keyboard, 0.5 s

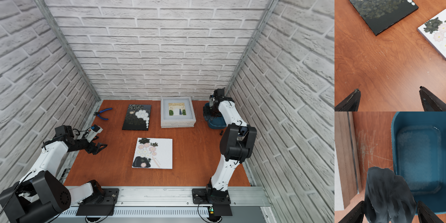R 310 666 518, 4 92 38, 100 -1 -7, 74. L -400 678 309, 38 78 50, 80 -1 -60, 82. Camera 802, 1 78 63, 100 -1 0

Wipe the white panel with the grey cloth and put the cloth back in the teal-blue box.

R> d54 f3 w21 q1 x6
